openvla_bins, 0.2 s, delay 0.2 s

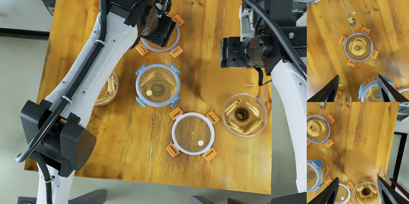R 203 -114 663, -1 -12 99, 100 -3 1, 70. L -4 -186 703, 16 -11 98, 90 43 -10, 70. Camera 782, 1 -23 -97

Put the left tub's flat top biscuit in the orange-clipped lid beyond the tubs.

done
